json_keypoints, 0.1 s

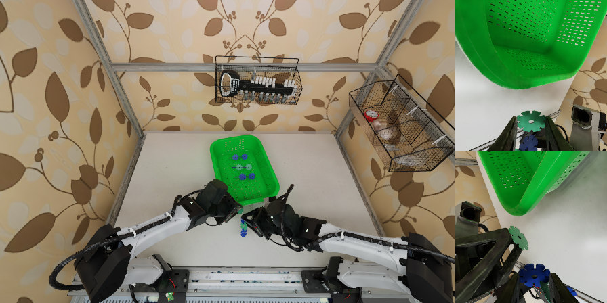R 178 -4 128, 37 71 -59, -33 -49 -80, 31. L 223 27 125, 29 -65 -70, 39 -58 71, 31. Camera -114 63 882, 64 0 -77, 0 -100 0
{"right": {"points": [133.6, -89.9, 199.5, 186.9, 8.5, 149.1, 169.8, -16.8, 107.8]}, "left": {"points": [187.4, 105.3, 208.6, 232.6, 11.8, 143.3, 212.9, 41.7, 106.8]}}

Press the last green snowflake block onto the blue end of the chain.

{"right": {"points": [136.6, -91.0, 199.6, 188.8, 3.7, 143.8, 175.0, -16.3, 111.6]}, "left": {"points": [190.3, 92.2, 227.7, 238.5, -2.2, 168.1, 225.0, 18.9, 137.1]}}
